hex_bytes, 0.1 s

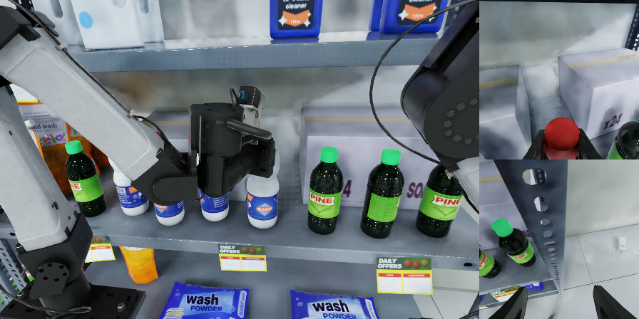R 468 181 310, 25 55 80, 95 2 -31, 65. L 37 204 503, 44 8 90, 90 3 -44, 31. Camera 410, -2 43 90, 100 4 0

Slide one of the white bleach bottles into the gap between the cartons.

7F67AA80D7EF7F57D64E681A81E80C80380A805FFF
